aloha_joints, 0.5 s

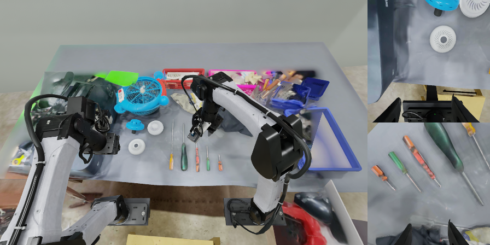R joints 29 114 100 -83 -8 -115, 296 -71 130, -16 7 -98, 58 81 -4, 41. L joints 7 67 65 -78 1 8, 206 284 183, 18 1 -98, 0 -100 -1, 60. Camera -7 10 747, 49 1 -87, 0 -100 -1
[0.127, 1.173, 1.135, -1.357, 0.025, 0.135, 0.66, 0.507, 1.983, 1.743, -1.446, -0.132, -2.012, 0.45]

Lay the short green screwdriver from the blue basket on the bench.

[0.127, 1.173, 1.135, -1.357, 0.025, 0.135, 0.66, 0.510, 1.986, 1.744, -1.441, -0.176, -1.996, 0.46]
